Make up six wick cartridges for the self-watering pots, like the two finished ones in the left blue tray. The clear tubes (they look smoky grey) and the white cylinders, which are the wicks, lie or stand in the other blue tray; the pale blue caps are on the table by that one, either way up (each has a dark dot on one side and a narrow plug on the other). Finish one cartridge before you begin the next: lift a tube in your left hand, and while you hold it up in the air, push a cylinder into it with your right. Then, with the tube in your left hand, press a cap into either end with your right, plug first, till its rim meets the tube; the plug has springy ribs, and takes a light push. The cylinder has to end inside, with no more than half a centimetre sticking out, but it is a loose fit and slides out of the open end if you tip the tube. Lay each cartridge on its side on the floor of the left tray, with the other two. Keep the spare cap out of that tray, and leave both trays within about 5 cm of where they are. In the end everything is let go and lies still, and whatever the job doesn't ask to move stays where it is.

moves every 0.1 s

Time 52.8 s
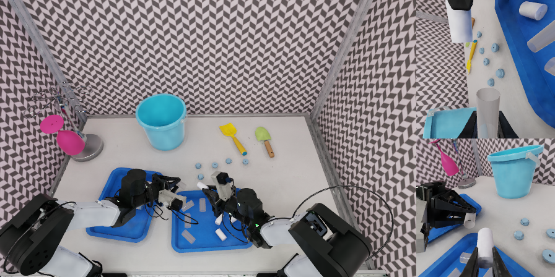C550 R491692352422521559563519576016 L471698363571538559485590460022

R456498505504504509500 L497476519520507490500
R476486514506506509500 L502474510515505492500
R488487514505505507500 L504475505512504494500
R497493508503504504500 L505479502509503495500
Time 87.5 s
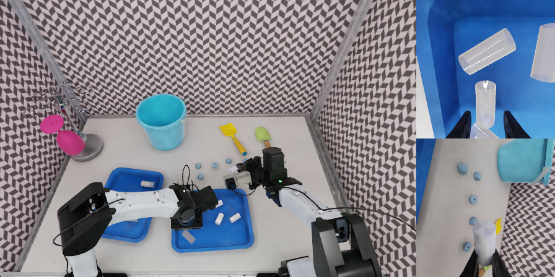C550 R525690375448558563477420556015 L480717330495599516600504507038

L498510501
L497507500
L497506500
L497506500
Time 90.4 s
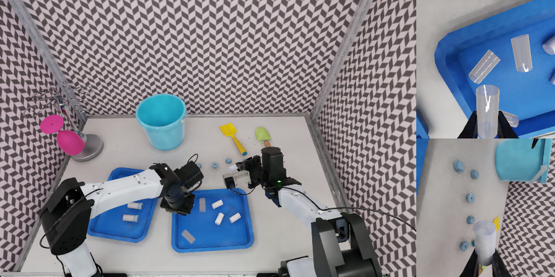C550 R523689377449556565478418553015 L475705339508600506595494468022

R455492506513495500500 L491460527496542486500
R441497503513492500500 L494461529498537486500
R435500502513491500500 L497464530500533486500
R435501500512492500500 L500475522500525490500
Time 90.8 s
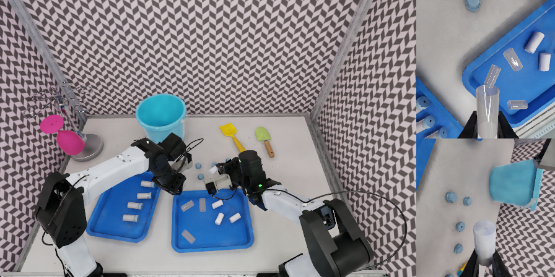C550 R503690375442551563471414543015 L471694352522598501580483442022

R436499499512492500500 L501485514499518493500
R448495496510495501500 L503491504499512496500
R460494494508496502500 L505493500499507497500
R477494496506499502500 L505493499499505497500
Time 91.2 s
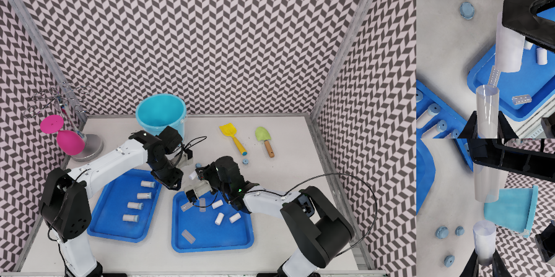C550 R486691371436548560466412534015 L471693353524597496572480434022

R487495498505500502500 L505493500500503497500
R493497501503501501500 L506493502500502497500
R496498502 L505494502501501497500
R497499502 L505495502
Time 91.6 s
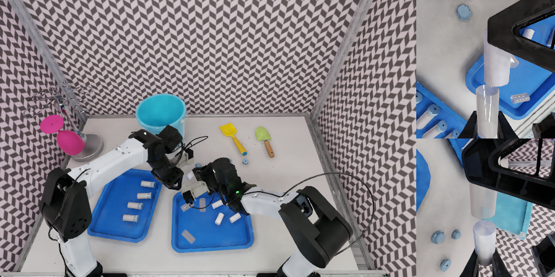C550 R484690371436546562467411532015 L471692353525597496571479433022

R497500501 L503497501
R497500501 L502497502
R497501501 L502498502
R497500501 L501498502
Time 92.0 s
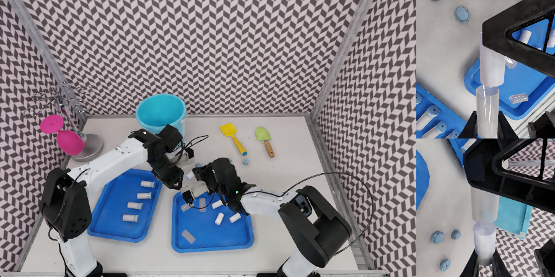C550 R484690371436546562467411532015 L472692353526596496571478433022

R498500500
R499498500
hold
hold
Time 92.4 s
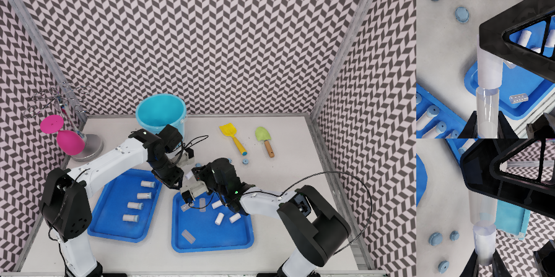C550 R484689371436545562467411531015 L472692353526596496571478433022

hold
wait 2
R499501499503501497500
R497501498506502494500
R496501496505501494500
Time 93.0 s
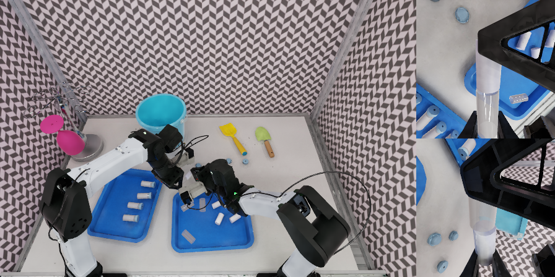C550 R482689370437545564466411529015 L472692353526596496571478433022

R497502496504500495500
R498502497503500497500
R496502496502498498500
R495502494501497498500
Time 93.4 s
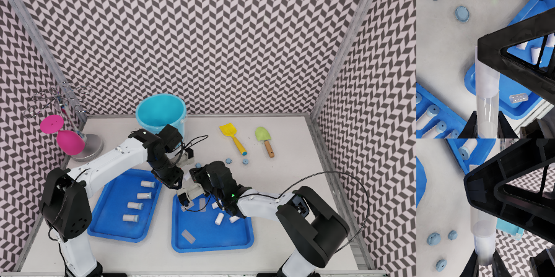C550 R482689370439545565464411528015 L472692353526596496571478433022

R494502493501497498500
R493503492498499501500
R493504491495501504500
R494504490494502505500
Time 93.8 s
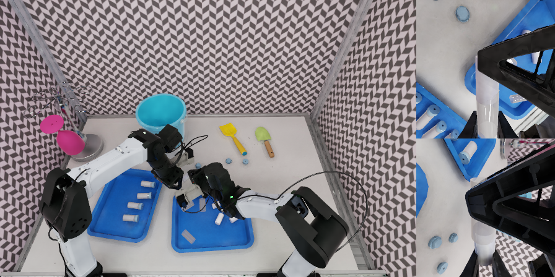C550 R480689368439545565466411529015 L472692353526597495571478433022

R494504489493503506500
R496504491495502505500
R497503492496501503500
R498502495498500502500
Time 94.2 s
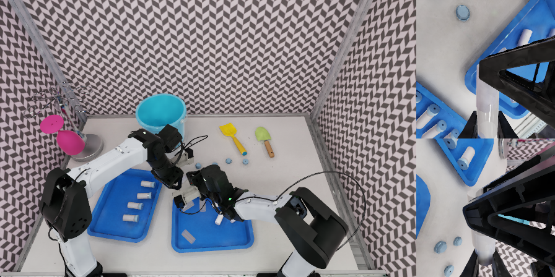C550 R479690367439545565470411534015 L471692353526597495571478433022

R500502496
R500502496
R500502497
R500502497
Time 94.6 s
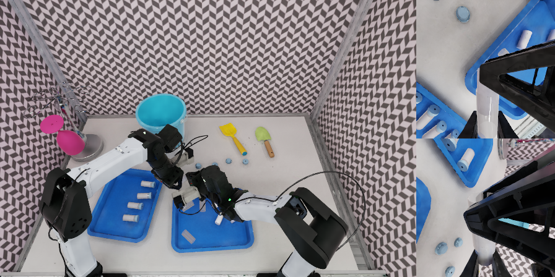C550 R479690366438545565471411534015 L472692354526596496571478433022

R501502498
R501502498
hold
hold
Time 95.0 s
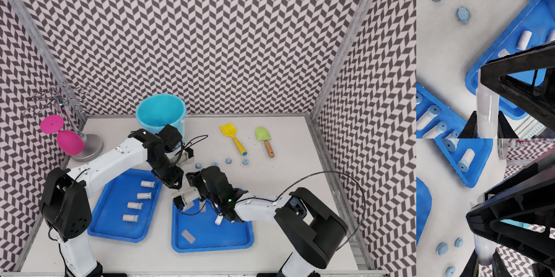C550 R479690366438545565471411534015 L472692354526596496571478433022

hold
R501501499499499500520
R501501499499499500520
R500501499500499500512
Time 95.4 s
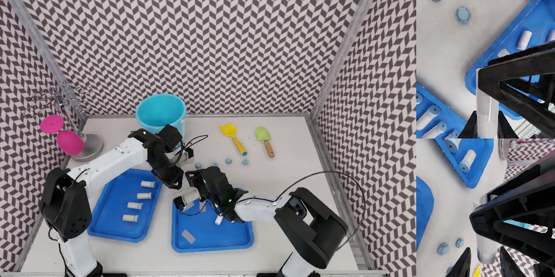C550 R479691366438545564471411535034 L472692354526596496571478433022

R500499500
R501499501
hold
R500499501
R499499500
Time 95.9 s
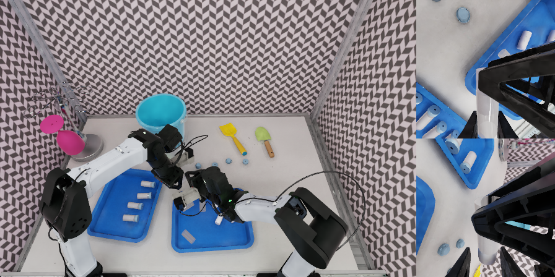C550 R479691365438545564471411535035 L472692354526596496571478433022

R501499501500498500500
R503499504
R510500511
R517500518501500499500
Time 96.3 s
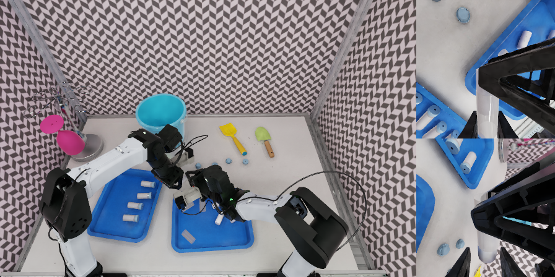C550 R480691367437545563471411535035 L472692354526596496571478433022

R517500519
R513500514501501499500
R505500507501500499473
R501500504501500499473
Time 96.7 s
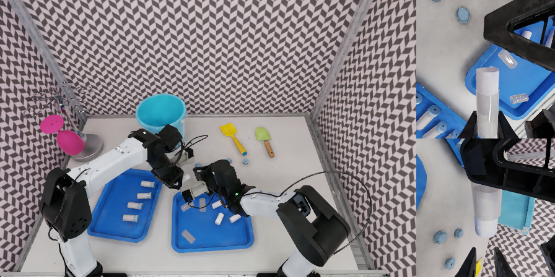C550 R485691371438545564472411536014 L472692354526596496571478433022

R499500501501500499487
R498500500
R495500497
R491500494501501499500
R487499489
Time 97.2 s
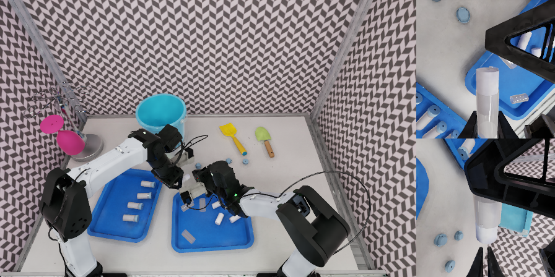C550 R483691370437545563471411535006 L472692354526596496571478433022

R485499487
R487499488500502500500
R489499489
R491498491500501500500
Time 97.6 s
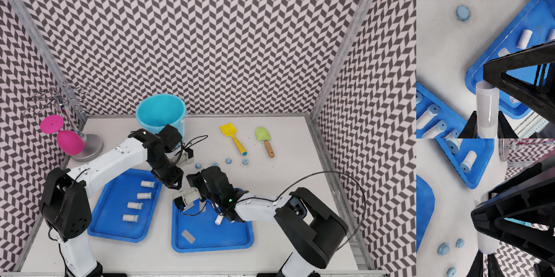C550 R478691365437545563470411534006 L471692353526597495571478433022

R491498492500499500500
R497500496499498500500
R501502499498497499500
R513511503495497496500 L500500503502501500500
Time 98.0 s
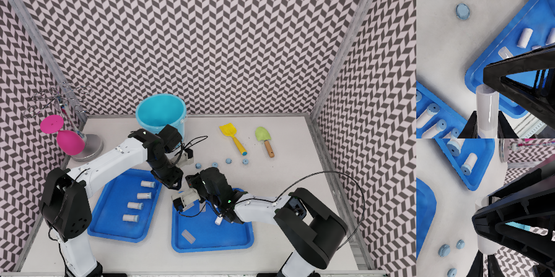C550 R478691365437546563470411535006 L471692353525597495571478433022

R525519507491496493500 L499501504503502501500
R546526511485499488535 L498501508507506504500
R560527513481501485535 L495502509511511507500
R568521511479503484519 L495500516518518510500
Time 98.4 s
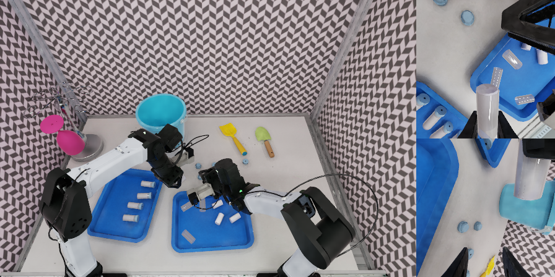C550 R494698371445560558464420548040 L471692356523597500568484428022

R570514510478504484500 L498499520524524512500
R571515504474505483500 L503495523531530514500
R573520499471505482500 L505493524537534514500
R570522497466507480500 L505491521540536513500
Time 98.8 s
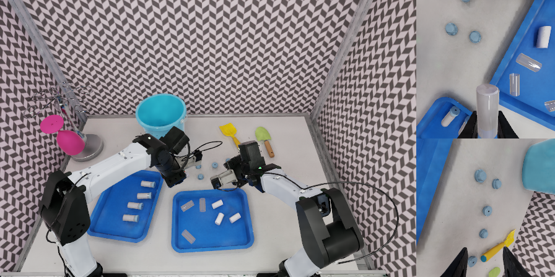C550 R518699378461577550461437567041 L473692361516596522545512411022

R567526496462508479500 L504489520541536511500
R554526495457509477500 L508485522543536507500
R546522493455509475500 L512481524545536503500
R534516507458508476500 L515478522547536498500
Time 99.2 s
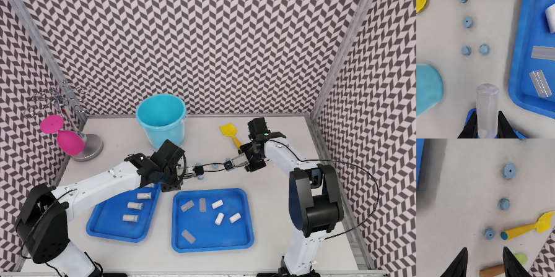C550 R534702388481595526461468587041 L473692363524585548510547412022

R527511518462508477500 L517473520548537494500
R520517524471507481500 L517469516550538489500
R516524521478507484500 L518463515551539485500
R515530499481505488500 L510468514548536482500
